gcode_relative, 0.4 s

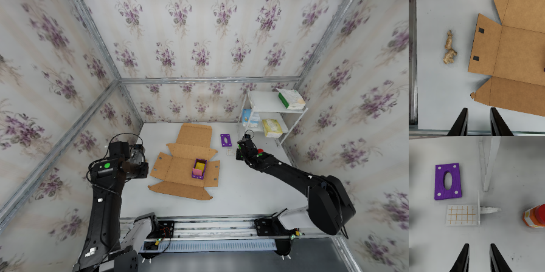R 374 -188 118, 70 -10 -71, -14 -99 1, 25. L 219 346 202, 42 1 -91, 1 -100 -1, 26. Camera -56 59 788, 64 -1 -77, -2 -100 1

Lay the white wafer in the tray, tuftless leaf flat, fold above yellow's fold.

T1 G91 G1 X-0.5 Y-0.2 Z0.2 A0.0 B0.0 C0.0 S25.7
T2 G91 G1 X0.0 Y0.0 Z0.0 A0.0 B0.0 C0.0 S26.2
